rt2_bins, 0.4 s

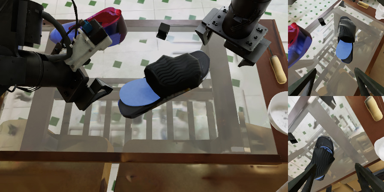R 373 -188 126, 7 -6 -100, -63 -77 0, 92. L 301 103 131, 37 -52 -77, -79 -61 2, 92. Camera 68 -12 539, 41 2 -91, 2 -100 -1

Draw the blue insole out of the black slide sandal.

0 141 139 108 133 138 107 0 131 106 108 124 123 100 0
